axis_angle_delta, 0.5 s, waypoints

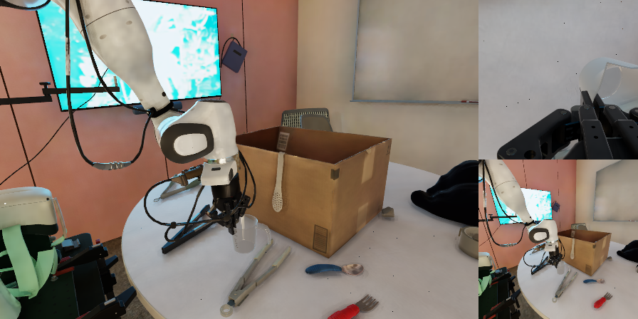R 531 -24 78, 10 1 -100, 99 4 10, 6. Camera 233 -560 460, 50 81 -29, 84 -54 -5

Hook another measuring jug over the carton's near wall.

position: 1.9 -7.1 18.7; rotation: -0.06 -0.35 0.94 26.8; gripper: 0.0
